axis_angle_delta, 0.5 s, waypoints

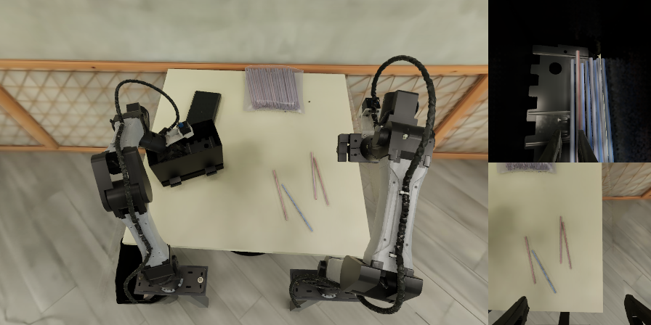R 274 -268 318, 49 1 -87, 1 -100 -1, 93. L 395 233 103, 21 -59 -78, -94 -35 1, 18. Camera -138 -5 952, 50 3 -86, 3 -100 -1

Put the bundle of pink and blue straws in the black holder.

right position: 0.0 0.0 0.0
left position: 0.3 0.2 8.2; rotation: 0.42 -0.89 0.20 13.9
